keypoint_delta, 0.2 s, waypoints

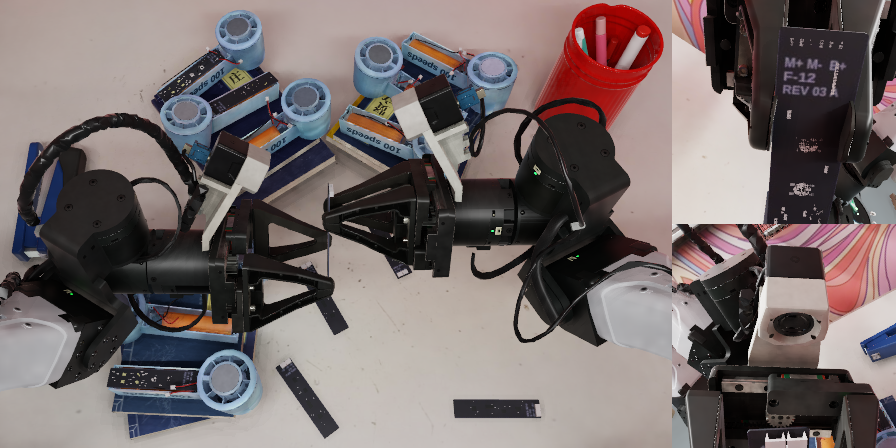R 7 482 247, -100 1 -1, -1 51 86, 19. L -11 528 222, 100 5 2, 4 -57 -82, 74. Camera 711, 1 90 44, 100 -1 0

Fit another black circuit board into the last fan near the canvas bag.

R500500500501511516501492484 L502493505498498501502482500
